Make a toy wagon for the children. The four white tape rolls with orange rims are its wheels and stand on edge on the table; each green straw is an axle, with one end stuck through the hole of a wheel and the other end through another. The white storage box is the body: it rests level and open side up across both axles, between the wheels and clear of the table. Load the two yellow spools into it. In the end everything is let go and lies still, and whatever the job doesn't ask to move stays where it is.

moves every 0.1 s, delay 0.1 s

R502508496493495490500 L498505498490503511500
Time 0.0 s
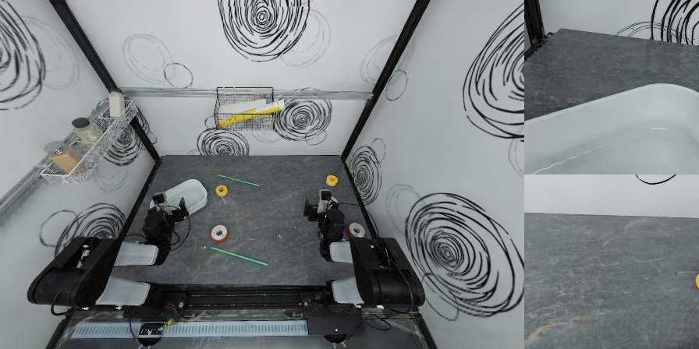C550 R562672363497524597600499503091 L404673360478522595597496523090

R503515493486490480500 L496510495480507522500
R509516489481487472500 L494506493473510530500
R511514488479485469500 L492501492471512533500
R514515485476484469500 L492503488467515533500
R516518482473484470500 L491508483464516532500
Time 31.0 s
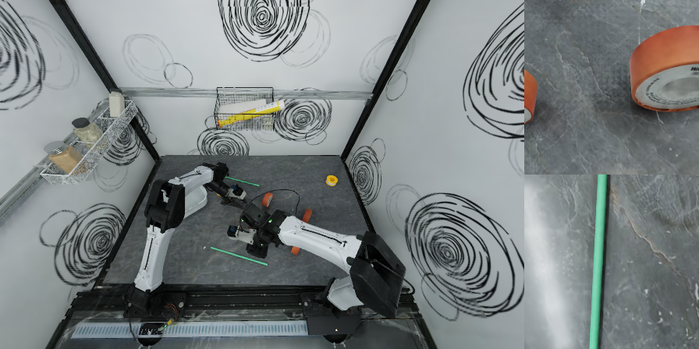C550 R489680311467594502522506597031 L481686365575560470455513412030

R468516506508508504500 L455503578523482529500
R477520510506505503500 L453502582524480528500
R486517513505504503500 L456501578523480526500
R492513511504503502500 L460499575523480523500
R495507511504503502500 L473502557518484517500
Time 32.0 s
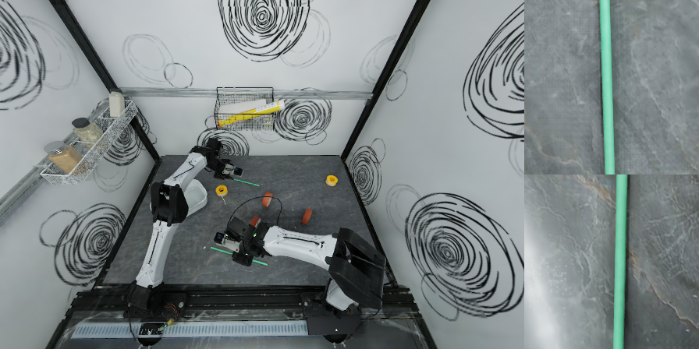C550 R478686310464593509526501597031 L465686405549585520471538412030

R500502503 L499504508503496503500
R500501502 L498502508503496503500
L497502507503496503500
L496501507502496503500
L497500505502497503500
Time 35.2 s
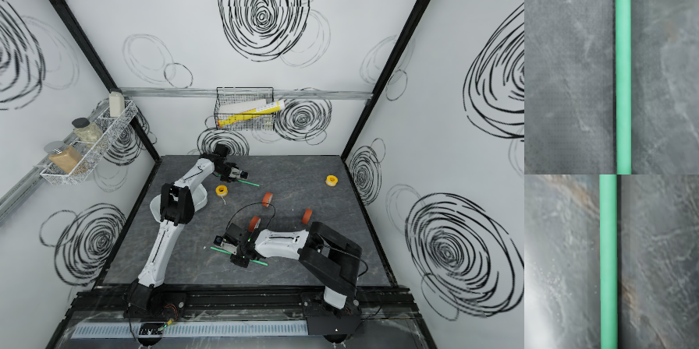C550 R475700312465593510528500596031 L470697410546585526473541413030

L500504499
hold
hold
hold
hold
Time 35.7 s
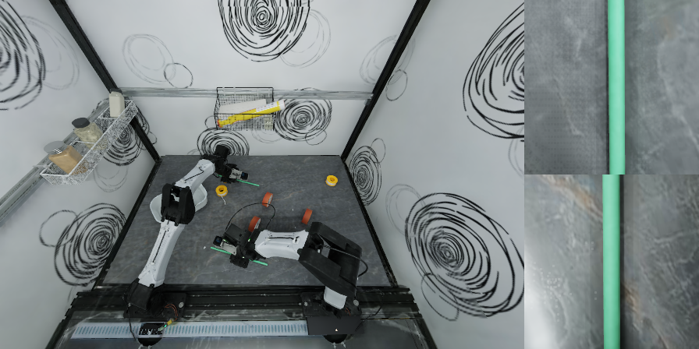C550 R475700312465593511528500596031 L470699410546585525473540413030

R499502498499499501500
R497504497
R498506497499499501486
R498505497499499501486
R499504497499499501476
R501505497499499500483 L500498500
R499493499500500501494 L500498500
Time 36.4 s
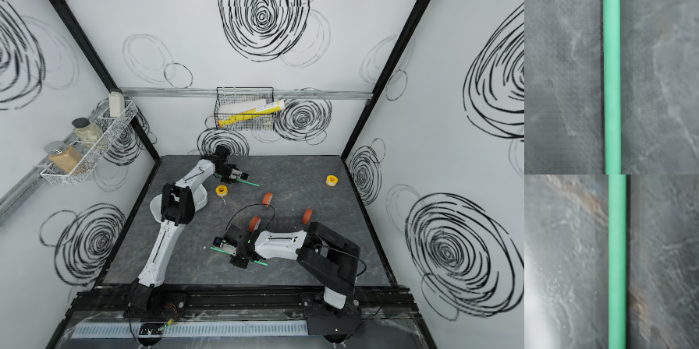C550 R474701312463592510527501596006 L470699410546585525473540412030

R497482501501500503500 L500499500
R502472501500498501500 L501501499499501499500
R508462501500496499500 L503503498499501498500
R517451509500491499497 L503505498499501498492
R524445516499486499497 L502507498499501498492
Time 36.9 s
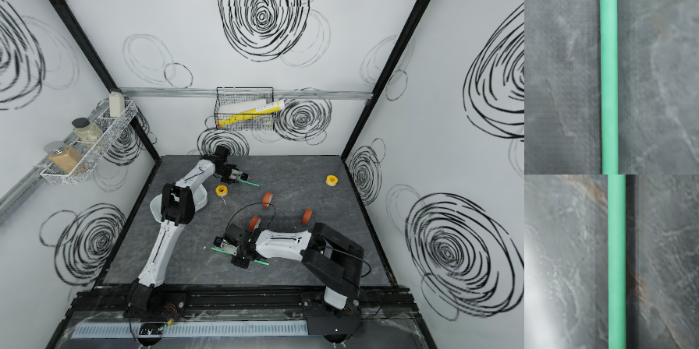C550 R476697311465593509526501597004 L469700410546586524473539412028

R537447524497485499497 L502507498499501498489
R544451525496485499497 L502508498499501498493
R547457522495486499497 L501508497498501499492
R546460520494487500497 L500509496498500500495
R544468520492489501497 L499509495498500500486
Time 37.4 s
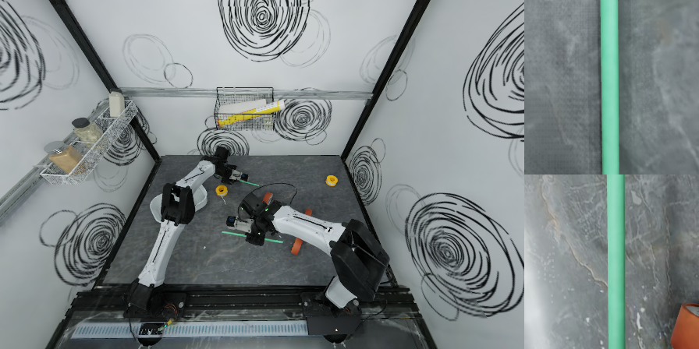C550 R490681326466594504519503598004 L470701410547585525473541413012

R543476520491491501497 L499509495497500500488
R543481521491492501497 L499490498500500500494
R542486521491492501497 L501472501502500499495
R544488522493490502497 L502463498503500498495
R545488522494488502497 L503455495504500496495
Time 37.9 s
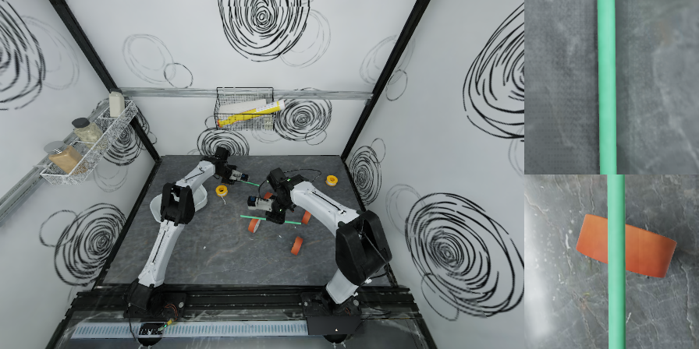C550 R509674341466594498517509598004 L470701410548584525473541413005

R547491523496486501497 L506447482500498493496
R549495524496484499497 L508440470497496491496
R547499521496483500497 L512439463495495489496
R546502520495484500497 L514442459495495489496
R543505517495487501497 L514450457494494491496
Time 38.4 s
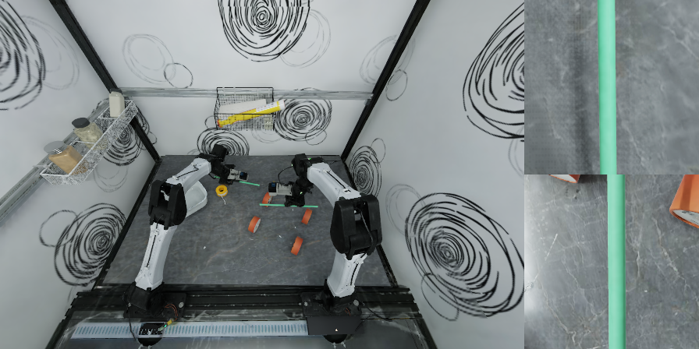C550 R529674357468594493508511599004 L471688399550584521478536409005

R541507517494489501497 L513458455493493492496
R537510516493494504497 L511465455494492495496
R534511517492497506497 L509469456494491498496
R530514516491501508497 L510472456496491500496
R526514517492504509497 L510474456497491501496
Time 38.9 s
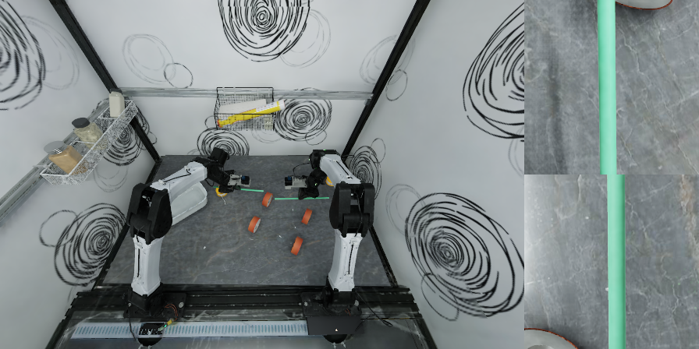C550 R546681369467594488504514599004 L475678378552584515486525404005

R514517509492505508497 L510478450498491503496
R504518502493506506497 L510480448499491503496
R488516490493503505497 L511482446501494503496
R477515485494501504497 L511484447503496503496
R479510485494500504497 L511489451504497502496
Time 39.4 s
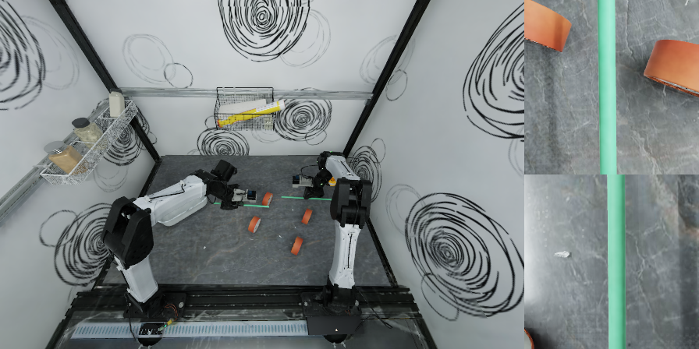C550 R553691374463592485510520597004 L481674354546588512490518402005

R484500491497500503497 L511493454505498502496
R492491497499501503497 L512500461506497501496
R495491496499502504497 L514505466507496501496
R496490494498502504497 L515511472508494500496
R497490494498501504497 L516515476508492498496
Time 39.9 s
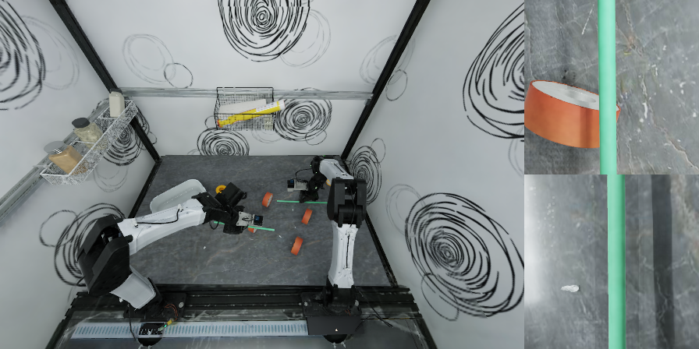C550 R548695372464592482508522597004 L486678331541590512486519403005

R497489495498501503497 L518521483507492498496
R498490495498501502497 L521526490506493498496
R499491496 L528521501505496498496
R500492499 L532523508503498499496
R501493501 L524514511
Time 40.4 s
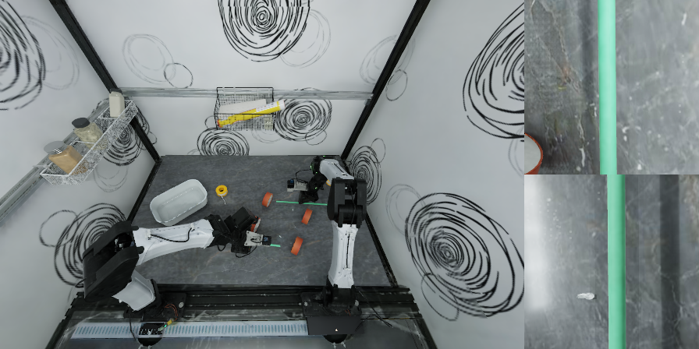C550 R547694371461590480509525596004 L492690320538591515488521403005

R501496502 L518500512504498497496
R500498502 L513489512504498496496
R500499502 L511488511504499496496
L509489510504499497496
L507491508503499497496
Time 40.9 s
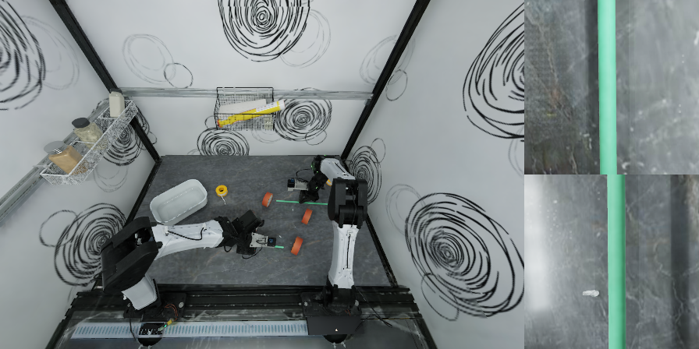C550 R548693370461590480509525596004 L496694321537592515488521403005

L506493507503499498496
L504495505
L502497503
hold
hold
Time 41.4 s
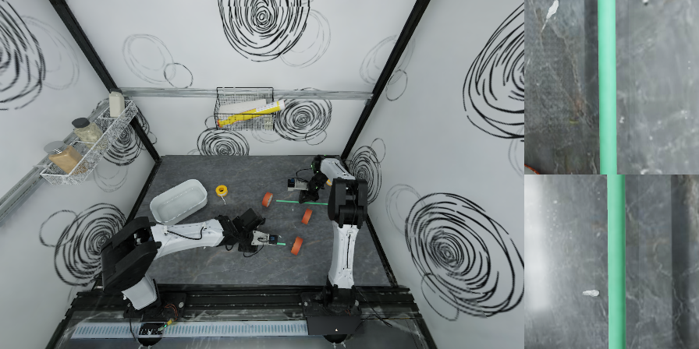C550 R548693371461590480509525596004 L497692323539590518490524403005

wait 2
R494499503502502500497 L505503499499503500496
R488498504502505501497 L510505499498505501496
R485500500501505501497 L516503501499505500496
R481505493498504501497 L517504501499505500496
R484508491497502501497 L509505497499505501496
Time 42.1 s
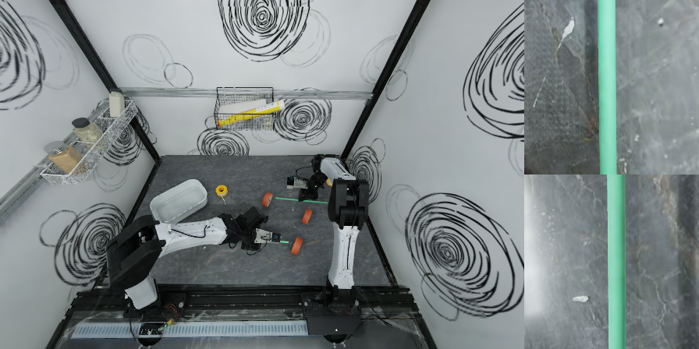C550 R546691372461591485513522597004 L501691325540590519489525404004

R490508493497502502497 L504505496498504502496
R495506496 L500506495498503502496
R498505497 L499506495498503502496
R498505496 L498507494497503502496
R498505495 L498507494497503502496
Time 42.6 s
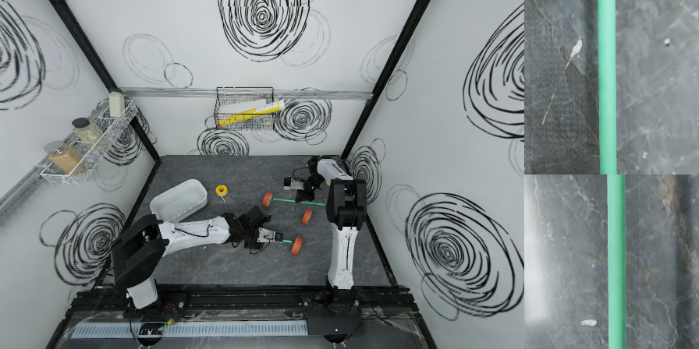C550 R543692371460590485514523596004 L503691326541589519488526404004

R498504496 L498507495498503502496
R499502498 L498505496498502502496
L499502498
hold
hold
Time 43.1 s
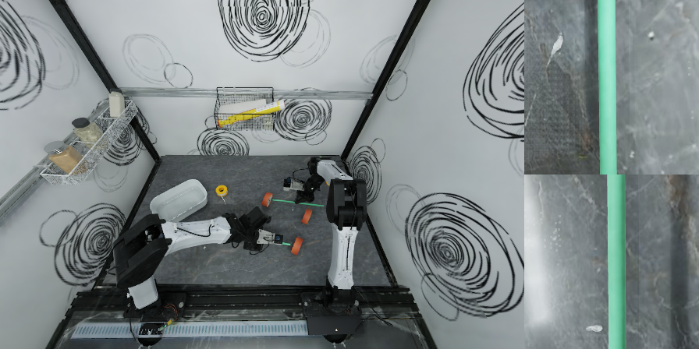C550 R542693370459590484514524596004 L503693324539591516485523404004

hold
hold
R490501501500503499497 L509500500500501500496
R480500503500506500497 L518500499500502500496
R472500503500506500497 L526500499
R467498504500505500497 L527501498499502500496
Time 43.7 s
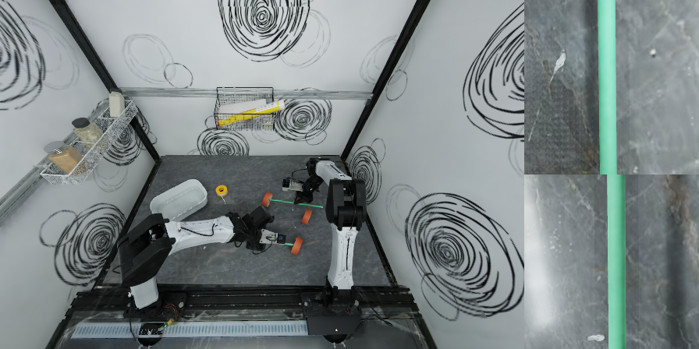C550 R540694370459590484518525595004 L507692324540590515483523404004

R467504505499505500497 L525501498500501501496
R470509507498505500497 L523502500
R471509508498505500497 L523502498
R471509509498504500497 L523502498501498502496
R472509511499504500497 L522502498501499502496
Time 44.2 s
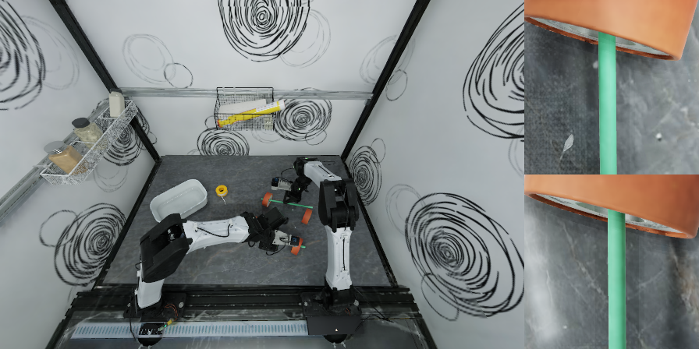C550 R527693371458590485521525594004 L519692323541590513479524405004

R473511511499505500497 L521502498501500502496
R480507508500509500497 L513502500500507501496
R486500506502513500497 L505502502499512501496
R493501503502517500497 L500503502499517501496
R497498502502519499497 L499502505499519501496
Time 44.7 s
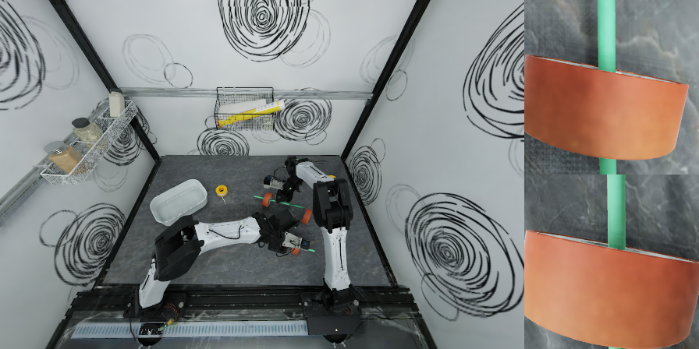C550 R519694371457590488529526592004 L527692321543590510470524408004

R498495505504517500497 L497502509500517501496
R498496505505514500497 L497502510500514500496
R505499501504507500497 L490495510501509499496
R512499499504502500497 L485489511501504497496
R519499498504499500497 L478490512501502498496
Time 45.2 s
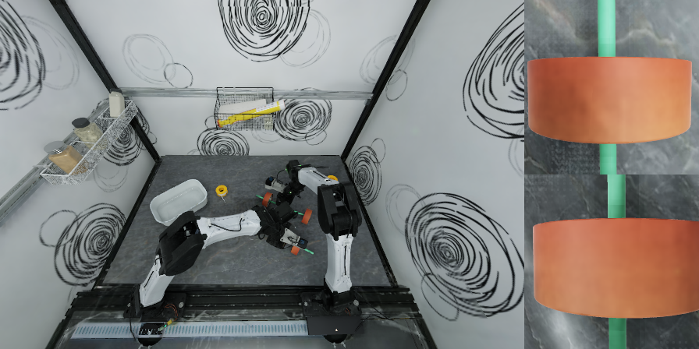C550 R520693368456590495544526586004 L527692325544590503455525414004

R523499495504498500497 L472490513
R524499495504499500497 L475486514502500497496
R521500496504498500497 L479484513502500496496
R512507499503498500497 L487490510502499496496
R506514503502499500497 L493499507502499496496
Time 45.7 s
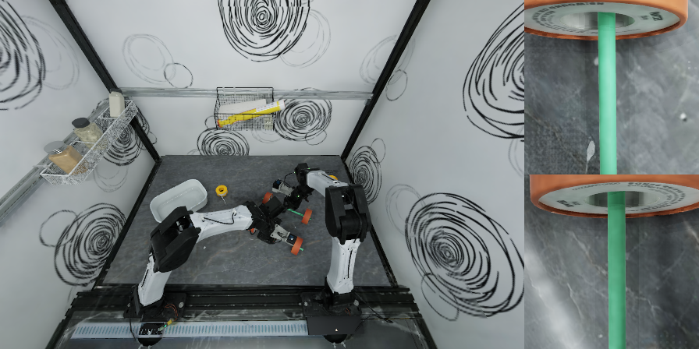C550 R528694364456590496546526585004 L518694329542591501454522414004

R502513503501499500527 L496500504501499497526
R501510503501499500527 L496497502501499498526
R501507502500499500519 L497493503501499498518
R502506501 L497492503
R503492502 L495478503
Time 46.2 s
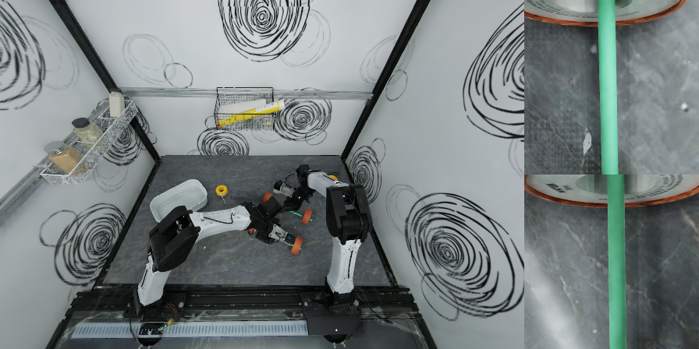C550 R529695364456590497546525585029 L517695329542591502454523414028

R505478502501498499500 L493464503501499497500
R511469505501500497500 L488454504500497498500
R516463509502502496500 L485446507499494498500
R530475516500511493540 L476447515496488499540
R542491521497519491540 L465455520493482502540
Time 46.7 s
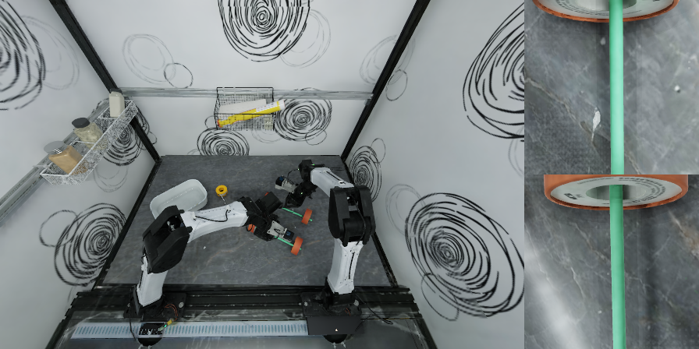C550 R531687365456590498547525584039 L514686330542591502456522413038

R557499528496527489533 L451464528490477505533
R567499534497533488514 L443469533490474508514
R574500541500535488507 L443479534490474509507
R577502543501536488500 L446489533491476510500
R578504543502536489500 L446493532492478510500
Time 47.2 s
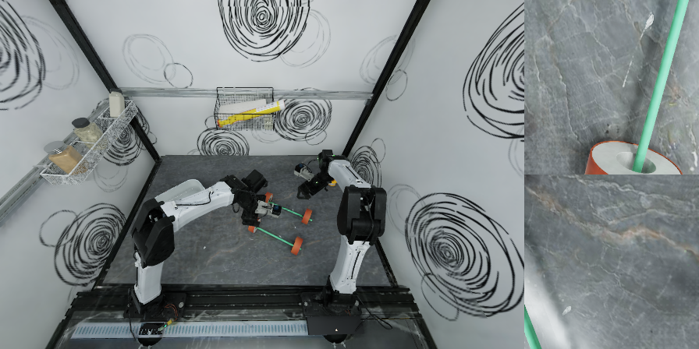C550 R553680377466593513576519562081 L499676344535593503480511403081

R578504544504536489500 L446496533493478511500
R578504544506535489500 L441499537493477511500
R579503545507535489500 L437502540493476512500
R575504545508533490500 L434503543494474511500
R572505544509531491500 L433503545495473510500
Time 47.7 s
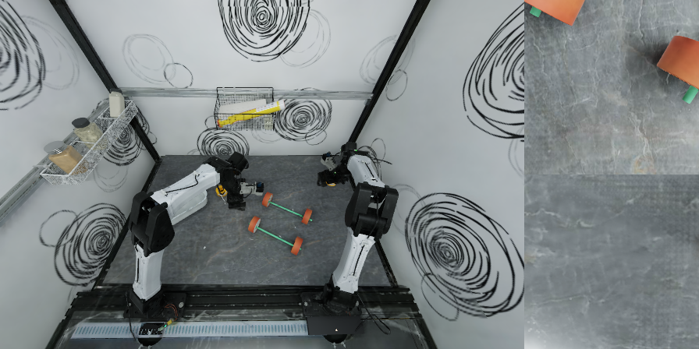C550 R582677391484594530597509524081 L479672361526596507507505400081

R555508537509523492500 L434504546496473509500
R541509531508516494500 L436505547497473508500
R523515525506509495500 L441507545498475506500
R513520523505504496500 L445509542499476504500
R509519519504502496500 L458514530498482503500
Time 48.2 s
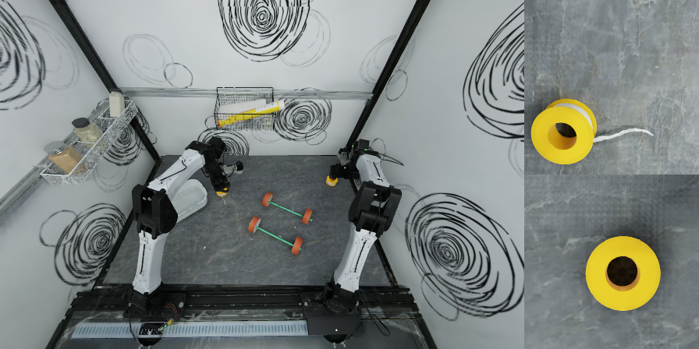C550 R598678400496592540600504501081 L456672383518597514538506408081

R508517515502502496500 L470518522498487502500
R507516511501502496500 L485525509495493502500
R506516510500501497500 L493530503494496502500
R506516509500501497500 L497523500495498502500
R506516509500501497500 L497514499497498502500
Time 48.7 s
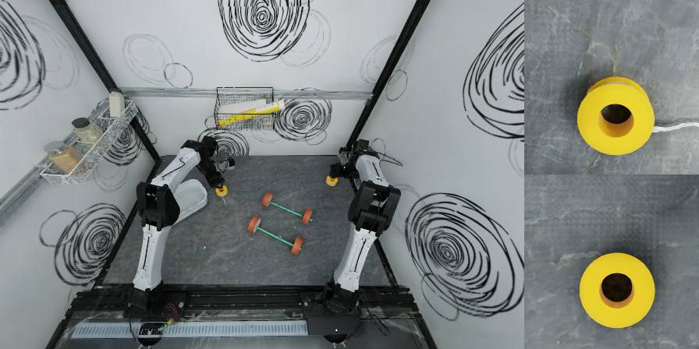C550 R598679402497591542600503501081 L448680391515598513549504413081

R505513507500501497500 L497505500
R504505506501501497500 L497501500
R503498504 L497501500
R502496503 L497501500
R501497501 L497501500
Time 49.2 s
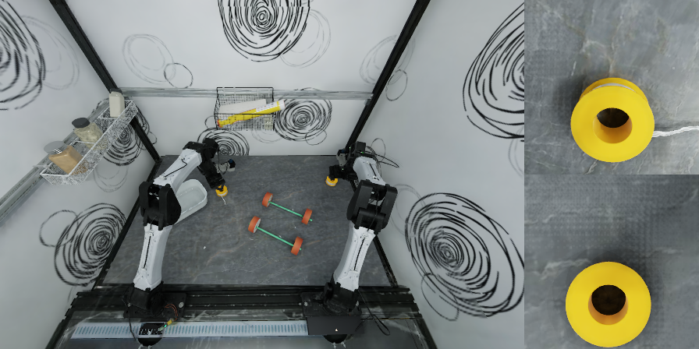C550 R599683404500591542600500500081 L448682391514598511549503413081

R500498500 L497501500
R500498500 L498501500
L498501500
hold
hold
